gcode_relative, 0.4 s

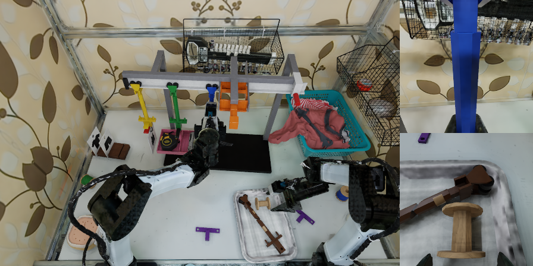R 233 -200 34, -4 76 -64, 100 5 0, 60. L 450 21 279, 100 -8 0, -8 -100 0, 14. Camera -115 49 881, 62 2 -78, 0 -100 -2

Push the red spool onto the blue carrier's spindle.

T1 G91 G1 X-7.3 Y-25.9 Z17.6 A-4.3 B2.8 C-3.9 S61.7
T2 G91 G1 X0.0 Y0.0 Z0.0 A0.0 B0.0 C0.0 S0.0
